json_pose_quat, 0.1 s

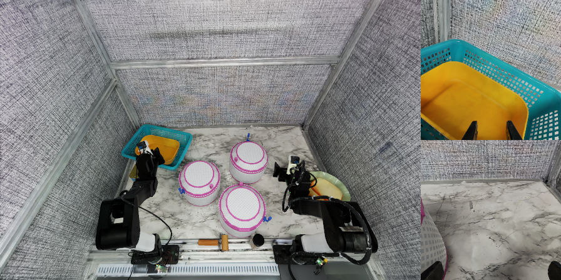R 381 -322 118, 96 -6 -27, -6 -100 1, 91. L 439 356 175, 96 12 -25, 19 -95 27, 25. Camera -104 47 903, 64 2 -77, 0 -100 -2
{"right": {"position": [0.381, -0.322, 0.118], "rotation": [0.021, 0.796, -0.023, 0.604], "gripper": 0.091}, "left": {"position": [0.439, 0.356, 0.175], "rotation": [0.046, 0.773, 0.159, 0.613], "gripper": 0.025}}

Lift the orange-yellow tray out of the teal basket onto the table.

{"left": {"position": [0.459, 0.374, 0.153], "rotation": [0.053, 0.816, 0.309, 0.486]}}
